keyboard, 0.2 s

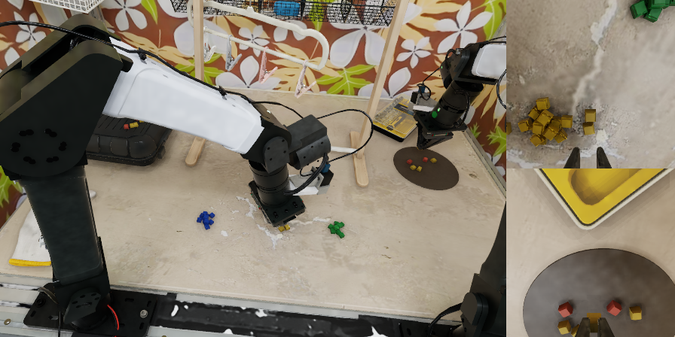R 450 490 586, -2 99 13, 99 0 16, 7. L 70 496 353, 21 97 9, 42 0 -91, 14. Camera 539, 2 71 71, 100 -3 0

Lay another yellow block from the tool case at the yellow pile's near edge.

R> a11 r7 s22 q4 x5 L> a18 r17 q5 z10
